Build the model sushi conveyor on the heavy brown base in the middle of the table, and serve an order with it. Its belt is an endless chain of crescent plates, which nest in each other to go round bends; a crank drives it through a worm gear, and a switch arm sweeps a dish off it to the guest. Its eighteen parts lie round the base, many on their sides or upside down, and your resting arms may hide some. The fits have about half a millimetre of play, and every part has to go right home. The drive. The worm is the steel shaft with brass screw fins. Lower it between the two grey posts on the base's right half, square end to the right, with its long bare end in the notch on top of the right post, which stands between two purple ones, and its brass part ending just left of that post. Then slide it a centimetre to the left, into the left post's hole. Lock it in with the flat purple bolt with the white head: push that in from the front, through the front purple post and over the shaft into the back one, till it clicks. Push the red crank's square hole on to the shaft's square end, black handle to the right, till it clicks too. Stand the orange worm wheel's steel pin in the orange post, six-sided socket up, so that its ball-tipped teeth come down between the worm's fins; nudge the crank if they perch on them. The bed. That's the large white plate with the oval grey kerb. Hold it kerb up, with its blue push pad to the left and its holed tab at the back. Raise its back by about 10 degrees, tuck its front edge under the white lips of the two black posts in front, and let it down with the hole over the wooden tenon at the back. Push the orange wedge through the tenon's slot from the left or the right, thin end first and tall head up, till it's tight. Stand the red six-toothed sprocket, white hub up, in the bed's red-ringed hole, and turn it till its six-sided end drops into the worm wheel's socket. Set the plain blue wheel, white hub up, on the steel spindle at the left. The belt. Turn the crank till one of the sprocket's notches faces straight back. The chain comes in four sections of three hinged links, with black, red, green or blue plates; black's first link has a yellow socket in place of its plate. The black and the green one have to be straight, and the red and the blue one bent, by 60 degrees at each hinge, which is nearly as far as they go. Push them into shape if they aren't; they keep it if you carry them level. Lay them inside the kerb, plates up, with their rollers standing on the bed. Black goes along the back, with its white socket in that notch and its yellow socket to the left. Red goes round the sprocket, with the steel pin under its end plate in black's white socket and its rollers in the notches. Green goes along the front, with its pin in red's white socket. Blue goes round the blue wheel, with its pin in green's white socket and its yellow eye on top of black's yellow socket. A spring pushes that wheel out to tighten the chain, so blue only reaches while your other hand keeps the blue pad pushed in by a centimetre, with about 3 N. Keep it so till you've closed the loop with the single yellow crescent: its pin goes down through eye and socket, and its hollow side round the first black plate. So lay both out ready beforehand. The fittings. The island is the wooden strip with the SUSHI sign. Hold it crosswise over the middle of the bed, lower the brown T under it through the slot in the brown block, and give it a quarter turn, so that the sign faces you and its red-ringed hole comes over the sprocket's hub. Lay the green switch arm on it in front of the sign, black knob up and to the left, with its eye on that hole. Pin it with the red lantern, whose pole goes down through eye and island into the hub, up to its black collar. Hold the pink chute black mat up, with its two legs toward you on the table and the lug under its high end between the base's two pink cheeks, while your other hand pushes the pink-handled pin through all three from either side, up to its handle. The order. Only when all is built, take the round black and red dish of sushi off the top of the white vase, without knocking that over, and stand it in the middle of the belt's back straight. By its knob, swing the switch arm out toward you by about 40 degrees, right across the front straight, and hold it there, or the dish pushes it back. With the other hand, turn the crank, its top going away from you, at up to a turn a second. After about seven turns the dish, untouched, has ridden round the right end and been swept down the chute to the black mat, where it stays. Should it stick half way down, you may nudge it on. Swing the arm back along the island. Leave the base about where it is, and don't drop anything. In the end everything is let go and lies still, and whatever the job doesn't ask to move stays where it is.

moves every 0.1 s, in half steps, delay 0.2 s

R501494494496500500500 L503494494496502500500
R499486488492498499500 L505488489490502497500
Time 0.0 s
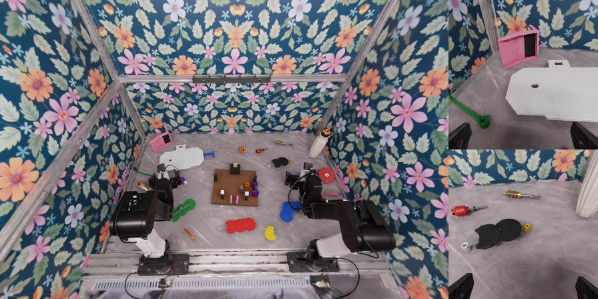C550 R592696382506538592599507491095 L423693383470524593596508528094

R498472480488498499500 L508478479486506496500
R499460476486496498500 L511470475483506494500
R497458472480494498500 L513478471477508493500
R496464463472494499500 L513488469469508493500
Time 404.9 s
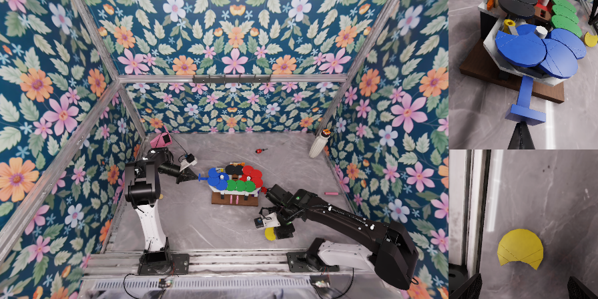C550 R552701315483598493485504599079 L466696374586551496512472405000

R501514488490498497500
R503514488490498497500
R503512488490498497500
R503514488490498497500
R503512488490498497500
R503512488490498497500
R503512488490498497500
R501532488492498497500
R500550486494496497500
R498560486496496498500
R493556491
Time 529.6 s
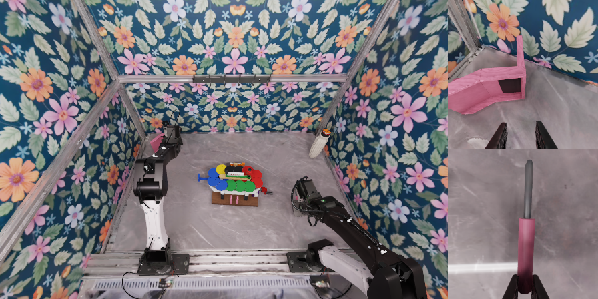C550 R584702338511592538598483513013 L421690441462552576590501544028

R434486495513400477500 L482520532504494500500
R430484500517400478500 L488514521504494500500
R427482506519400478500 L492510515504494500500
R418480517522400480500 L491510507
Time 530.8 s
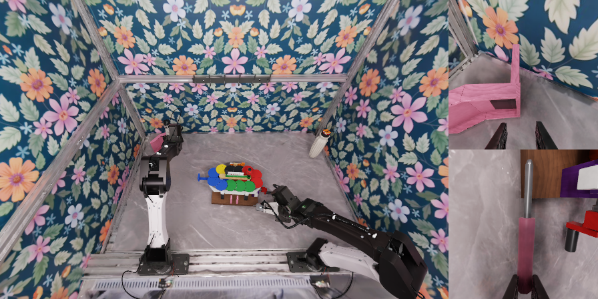C550 R556704342487588546509455589012 L419694447460550576588500547028

R439472528512490515500 L498496502
R451470521510494515500 L498496502
R460468520510496515500 L498496502
R466466518510498515500
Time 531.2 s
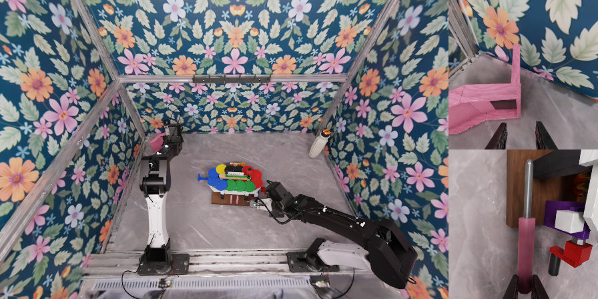C550 R550704345484587547505453588012 L419694447459550576588500547028

R466466516510498515500
R468468515509498513500
R470468515509498513500
R472468515509498513500
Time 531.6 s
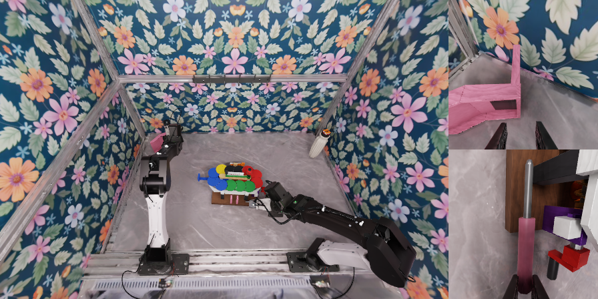C550 R549704345483586547504453588012 L419694447459550576588500547028

R472468515509498513500
R472468515509498513500
R472468515509498513500
R472468515509498513500
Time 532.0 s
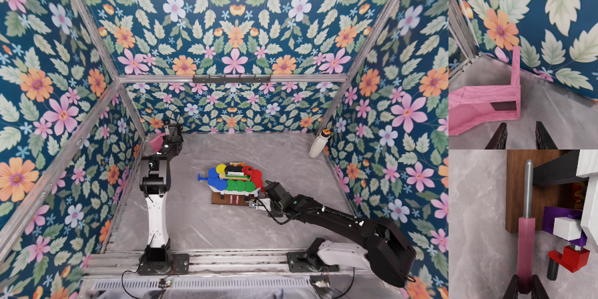C550 R549704345483586547504453588012 L419694447459550577588500547028

R474472513507498513500
R481480510505500511500
R489488505503500506500
R492492501
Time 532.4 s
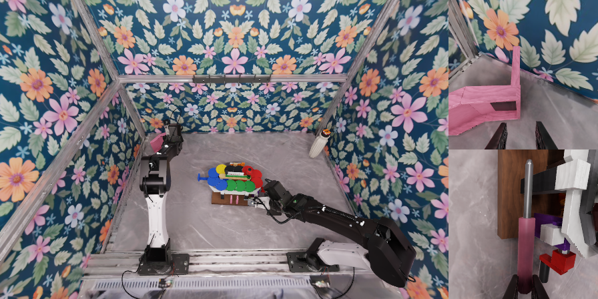C550 R547701347480584550505450586012 L419694447459550577588500547028

R494494499
R494494499
R496494502
R496494502
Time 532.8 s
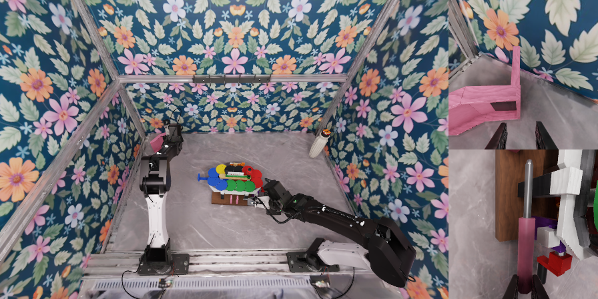C550 R546701347480584550506450586012 L419694447459550577588500547028

R496494502
R496494500
R496494500
R496494500
R496494500
R496494500
R498494502
R498496502
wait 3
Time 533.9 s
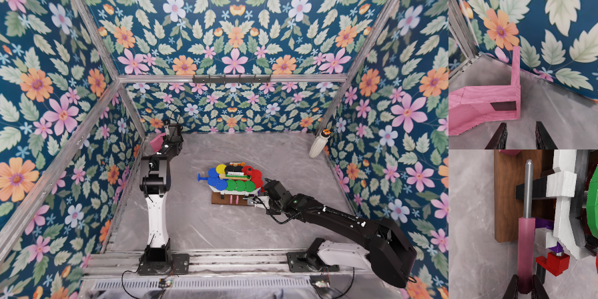C550 R546700347479584551506449586012 L419694447459550577588500547028

R500500500486500502500 L500498498490500515500
R500500500474500503500 L500494496483500530500
R500504498460500502500 L503492490468500555500
R505518489448498498500 L506496483454500573500
R508524479446496496500 L512500479445500584500
R513522477450496497500 L515502475438498592500
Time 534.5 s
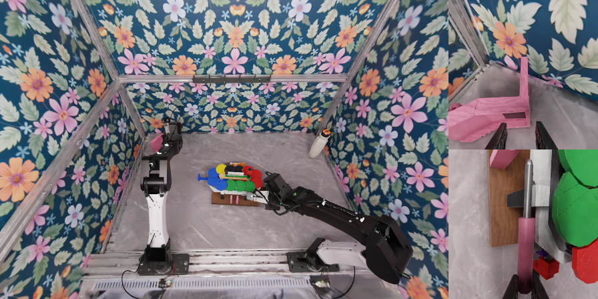C550 R544697350475588540509461592012 L416690448448546572585519549028

R515520477460496496500 L509500473435496596500
R515520477466498496500 L501496470435494598500
R515520477476498495500 L497490472437494594500
R514520479483496494500 L499482476444494588500
